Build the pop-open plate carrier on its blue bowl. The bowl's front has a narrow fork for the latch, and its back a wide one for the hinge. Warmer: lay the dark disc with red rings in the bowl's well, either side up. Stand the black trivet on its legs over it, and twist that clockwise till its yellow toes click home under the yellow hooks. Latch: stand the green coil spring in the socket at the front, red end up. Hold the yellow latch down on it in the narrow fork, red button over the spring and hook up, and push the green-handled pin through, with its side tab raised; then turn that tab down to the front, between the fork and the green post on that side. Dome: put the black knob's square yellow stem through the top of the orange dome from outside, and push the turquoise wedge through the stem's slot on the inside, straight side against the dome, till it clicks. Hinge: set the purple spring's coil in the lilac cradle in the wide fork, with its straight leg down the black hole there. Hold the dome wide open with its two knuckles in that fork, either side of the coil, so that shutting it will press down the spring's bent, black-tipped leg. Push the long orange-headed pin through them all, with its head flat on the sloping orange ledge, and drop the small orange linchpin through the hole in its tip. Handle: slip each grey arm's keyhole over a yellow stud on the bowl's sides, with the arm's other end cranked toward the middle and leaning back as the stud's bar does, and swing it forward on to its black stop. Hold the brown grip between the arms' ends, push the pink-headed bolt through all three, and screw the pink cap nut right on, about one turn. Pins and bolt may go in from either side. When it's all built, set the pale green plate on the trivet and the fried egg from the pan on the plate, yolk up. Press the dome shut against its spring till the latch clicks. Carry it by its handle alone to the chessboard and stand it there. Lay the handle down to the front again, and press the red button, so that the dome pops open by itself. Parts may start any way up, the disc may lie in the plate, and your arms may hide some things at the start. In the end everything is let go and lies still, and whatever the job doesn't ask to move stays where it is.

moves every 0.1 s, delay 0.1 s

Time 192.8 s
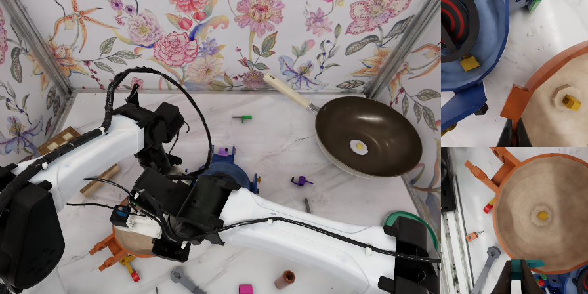C555 R471642290461592504512501599012 L470655322510599491460496409005

L499502499
L499502498
L496501501499497500496
L493501503500493500496
R498501501499506501490 L490502504500487500496
R497501502499511502490 L487502505500481499496
R495501506500510502490 L485502506499478499496
R494500509501508502490 L485502507499478499496
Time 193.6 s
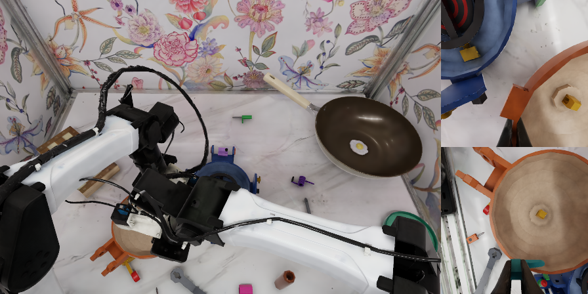C555 R471643290460592504518504598012 L467655322511599493473496404005

R489499508502504502490 L486502507500477499496
R487500507502502501490 L486501506500477499496
R484501508 L486501506501477499496
R483501508 L486501506501477499496
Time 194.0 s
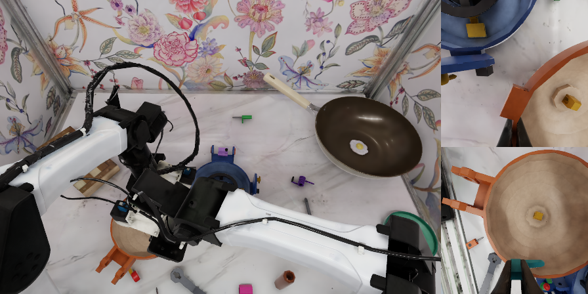C555 R469644291460591505521504598012 L463655323512599494492494400005

R483501507 L488501505501479499496
R484503506 L489501506501481499496
R484505507502501501490 L492501506501485499496
R484507509501502501490 L494501506502488498496
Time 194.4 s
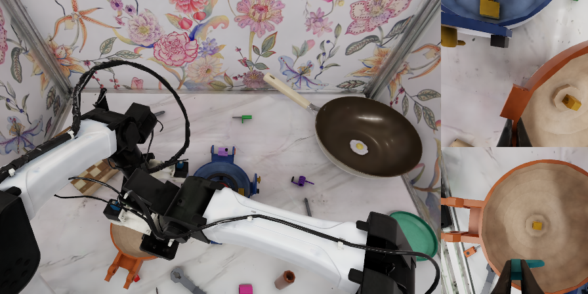C555 R465645292460591504521504598012 L459656322513599495512494401005

R483508508499502502490 L497501506502492498496
R482508507498501502490 L498500507502495499496
R483509504497501503490 L500501507502498499496
R483510502497500503490 L500501507
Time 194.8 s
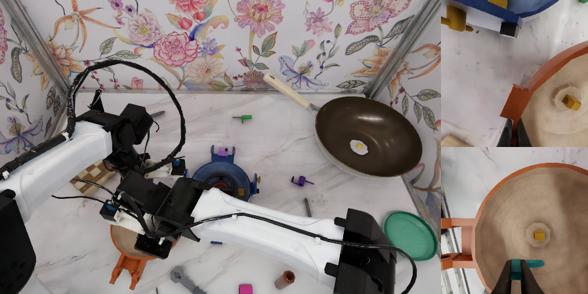C555 R462650293460592503521506597012 L458656322513599496518494402005

R485510502496500503490 L500500507
R486508502496500503490 L500500507
R488504503497501503490 L500501507
R490502504498501503490 L500501506
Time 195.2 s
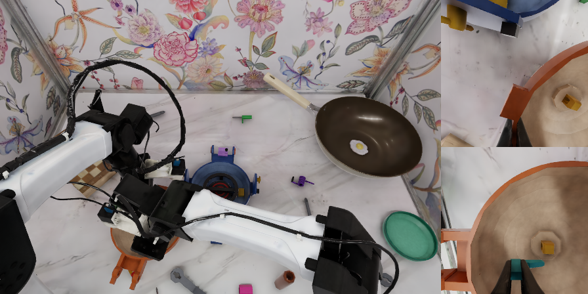C555 R459655292460592498521511597012 L457656322513599496519494402005

R491502505499501503490 L501500506
R492504506499501503490 L501500505
R493504506 L501500505
R495505506499501502490 L501500505
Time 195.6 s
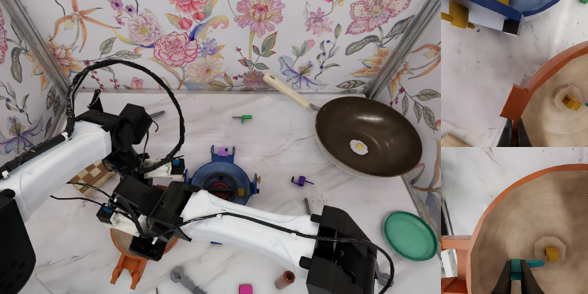C555 R458655292458591497521512597012 L457656322514599496520493402005

R497507505 L501500505
R498507504 L501500505
R499508504 L501500505
R500508504 L501500505
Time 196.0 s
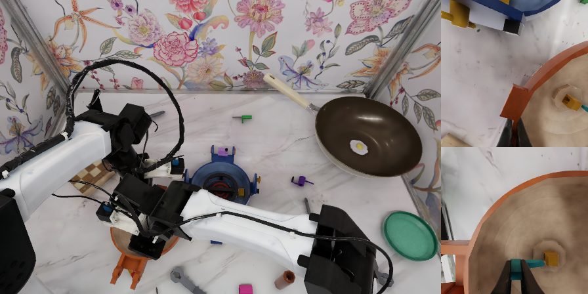C555 R457656293457590497521513597012 L457656322514599496520493402005

R500507504 L501500505
R500507504 L501500505
R500507503 L501500505
R500507503 L501500505
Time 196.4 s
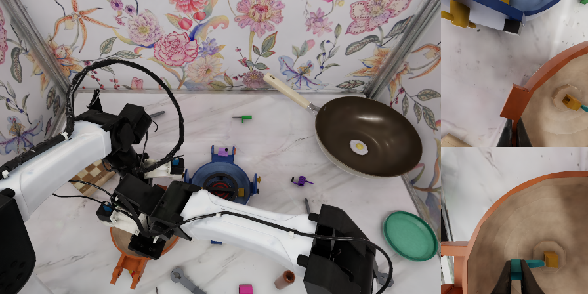C555 R456656293456590497521513597012 L457656322514599496520493402005

R501505503 L502500505
R500502502 L502500505
L501500505
L501500505
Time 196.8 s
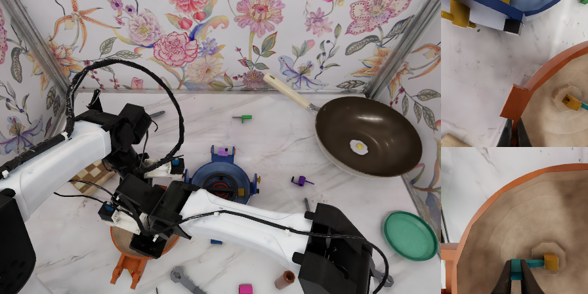C555 R457658294457590497522514597012 L457656322514599496520493402005

L501500505
L501500505
L501500505
L502500505
R498500499 L502500505
R497500498 L501500505
R497501500501499500490 L501500505
R497500501 L502500505
R497499503503499500490 L502500504
R497498504504499500490 L502500505
R498498506506499500490 L501500505
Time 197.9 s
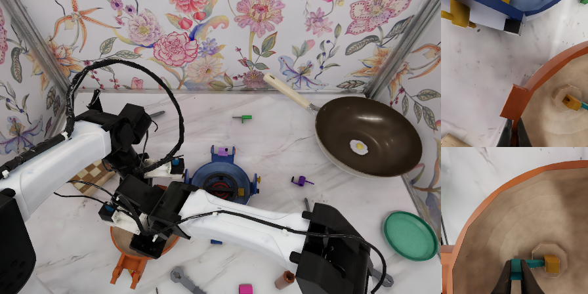C555 R456659294458590497522514597012 L457656322514599496520493402005

R498499507507499499490 L501500505
R499499507507499499490 L501500504
R500499506507499499490 L501500504
R500499506507499499490 L502500504
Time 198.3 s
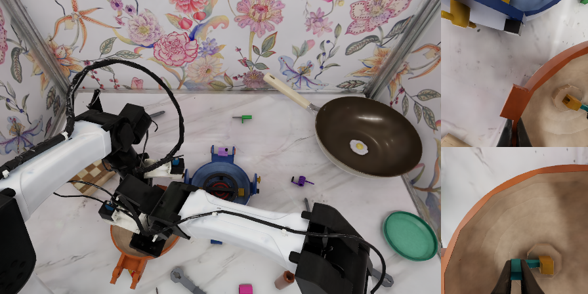C555 R456659296458591500523510597012 L457656322514599496520493402005

R500500505507498499490 L501500504
R501500504507498499490 L501500504
R501501503506498499490 L501500504
R502501504504499499490 L502500504
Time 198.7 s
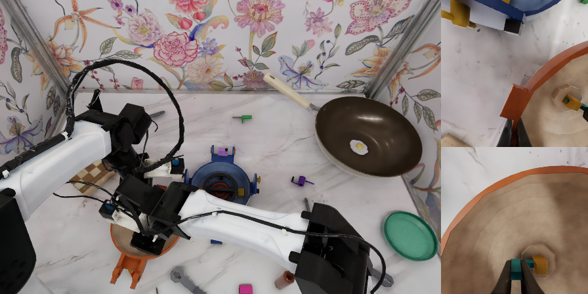C555 R457659297459591503523507597012 L457656322514599496520493402005

R503500505 L502500504
R502499504 L501500504
R501499502 L501500504
R501499502 L501500504
R502499502 L501500504
R501499502 L502500504
L501500504
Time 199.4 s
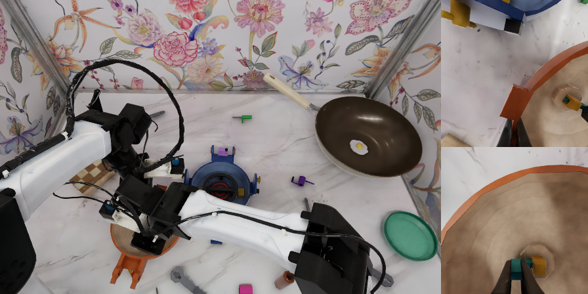C555 R457659297459591504522506597012 L457656323514599496520493402005

L501500504
L501500504
L502500504
L502500504
